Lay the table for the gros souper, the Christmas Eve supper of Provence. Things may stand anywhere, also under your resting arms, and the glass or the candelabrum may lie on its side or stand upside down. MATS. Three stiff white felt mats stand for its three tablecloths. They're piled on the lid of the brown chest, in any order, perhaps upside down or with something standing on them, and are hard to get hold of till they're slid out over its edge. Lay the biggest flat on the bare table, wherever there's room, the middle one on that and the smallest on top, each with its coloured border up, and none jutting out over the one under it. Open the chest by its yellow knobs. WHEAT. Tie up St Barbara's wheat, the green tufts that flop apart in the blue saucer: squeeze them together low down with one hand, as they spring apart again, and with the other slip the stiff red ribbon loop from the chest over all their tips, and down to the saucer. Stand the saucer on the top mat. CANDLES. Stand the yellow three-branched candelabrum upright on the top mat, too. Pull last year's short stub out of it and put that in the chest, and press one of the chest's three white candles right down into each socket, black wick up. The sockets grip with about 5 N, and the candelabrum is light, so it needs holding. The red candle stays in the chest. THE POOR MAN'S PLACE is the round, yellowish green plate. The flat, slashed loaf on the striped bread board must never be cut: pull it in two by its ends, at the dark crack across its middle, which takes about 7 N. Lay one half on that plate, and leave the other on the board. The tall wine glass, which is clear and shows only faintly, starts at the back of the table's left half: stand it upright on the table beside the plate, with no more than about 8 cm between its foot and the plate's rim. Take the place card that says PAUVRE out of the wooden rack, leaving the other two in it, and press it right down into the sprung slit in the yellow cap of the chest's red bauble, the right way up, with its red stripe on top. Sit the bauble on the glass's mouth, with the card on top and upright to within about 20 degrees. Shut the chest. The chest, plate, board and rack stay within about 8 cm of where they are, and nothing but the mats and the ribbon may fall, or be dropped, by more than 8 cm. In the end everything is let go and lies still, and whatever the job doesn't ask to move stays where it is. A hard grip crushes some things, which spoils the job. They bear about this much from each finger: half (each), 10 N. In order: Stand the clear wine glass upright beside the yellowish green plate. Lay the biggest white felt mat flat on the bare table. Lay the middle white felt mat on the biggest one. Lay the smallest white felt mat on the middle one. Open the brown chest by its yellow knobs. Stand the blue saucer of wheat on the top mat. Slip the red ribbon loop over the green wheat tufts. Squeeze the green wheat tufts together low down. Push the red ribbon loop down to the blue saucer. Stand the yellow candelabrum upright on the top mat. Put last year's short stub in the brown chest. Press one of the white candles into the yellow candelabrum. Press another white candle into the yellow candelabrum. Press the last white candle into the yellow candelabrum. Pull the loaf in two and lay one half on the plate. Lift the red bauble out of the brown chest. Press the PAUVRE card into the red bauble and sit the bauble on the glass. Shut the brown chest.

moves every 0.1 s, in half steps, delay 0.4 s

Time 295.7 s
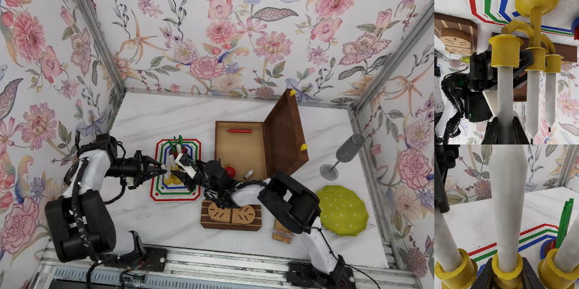C557 R458701354411519542543500590026 L454685344584550521473504596014

R508546495489500487490 L495522492499502510490
R508546495489500487490 L495522492499502510490
R508546495489500487490 L495522492499502510490
R508546495491500487490 L495522492499502510490
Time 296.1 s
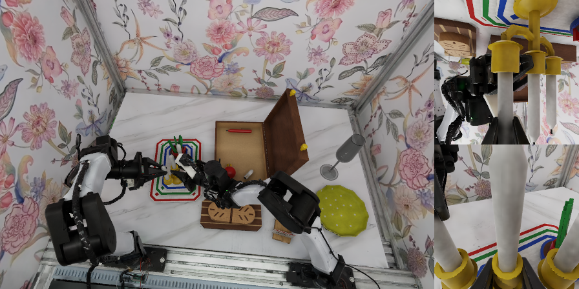C557 R458701354411519542543500590026 L454686343584550522473501596014

R508546495491500487490 L495522492499502510490
R508546495489500487490 L495522492499502510490
R508546495489500487490 L495522492499502510490
R508546495489500487490 L495522492499502510490
R508546495489500487490 L495522492499502510490
R508546495489500487490 L493522493499502510490
R508538495491500489490 L496514496499502506490
R506532495493500491490 L498508498498502504490
R504522498495500494490 L498504498498502502490
R502510498498500496490 L500502500500502500490
R502506500498500498490 L500502500500502500514
R502502500500500500490 L500502500500502500510
L497498490498504500514
L494490482498506500505
L480472474498508500500
L463456473500508500500
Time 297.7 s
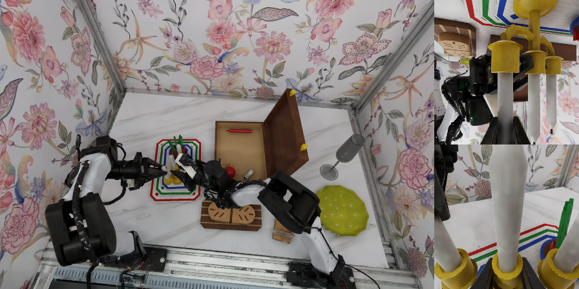C557 R458701354411519542543500590026 L454686343584549522473502596020

R502502500500500500514 L448438477506506503500
R500502500500500500513 L445432475507508505500
R500502500500500498510 L463452473505508506500
R504478496504498504500 L476460478511512509500
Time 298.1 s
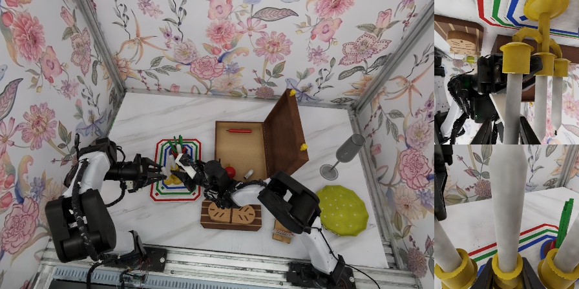C557 R458701354411519542543500590026 L453685341585549520475505597028

R506444495509498511500 L482462484517514512500
R527440484507498511500 L493458493528518520505
R544430476507496511500 L507460493534522521505
R548400476509496513500 L527466485534526523505
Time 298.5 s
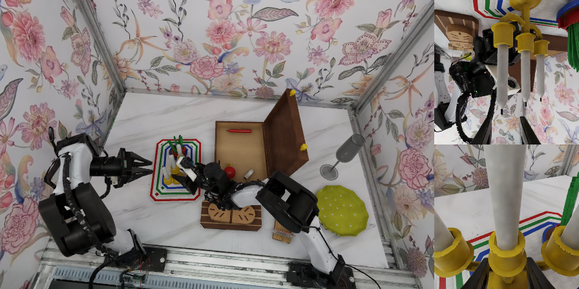C557 R459707353413525542543501590038 L444677341585548523474500596028

R541364484516496517500 L537466485538528525500
R532348495519494512500 L539466488545530526500
R533352505519494506500 L536470497551530527500
R543370512523490492509 L536474501553530527506
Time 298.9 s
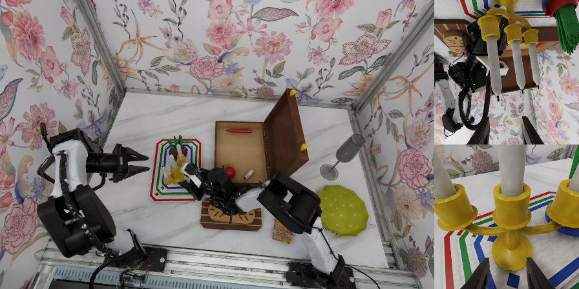C557 R466714348414533540543503590038 L443672342583550525480484597033

R557392507524484480509 L538476503555530527506
R571412506526480472510 L538478503555528527506
R577422507527478469506 L539482505553526525500
R558428503524480476500 L527488508544518522500
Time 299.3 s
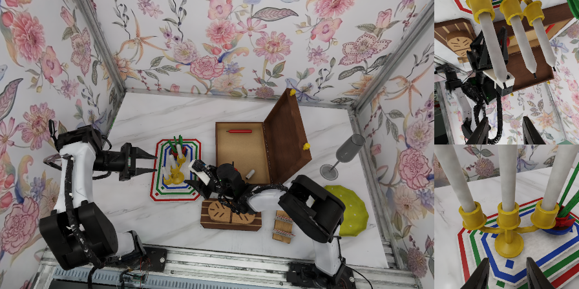C557 R473702347415534540543501590040 L451667340583552522496467594036

R556426501524480478505 L527494508540516520500
R557416505524478480505 L529496507540516518500
R553404511527480484500 L531496505538516519500
R560394517527482485506 L529492507540516516505
